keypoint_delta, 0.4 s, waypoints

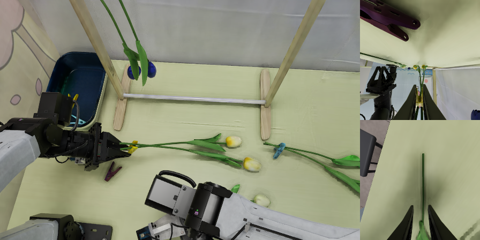R -29 667 5, -21 97 -12, -35 4 94, 29. L -174 630 170, 79 62 2, -6 5 100, 14. Camera 715, -6 93 37, 100 6 0

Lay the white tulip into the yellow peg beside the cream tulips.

R510521504498501500495499509 L500500500500500494500500505
